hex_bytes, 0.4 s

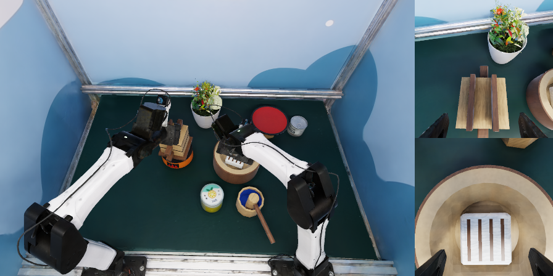R 120 791 472, 16 90 39, 92 1 -39, 91. L -132 659 492, 18 64 74, 97 0 -23, 75. Camera 901, 1 83 56, 100 -1 0

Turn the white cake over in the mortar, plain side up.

8237F291180881581807B800800800800800800336
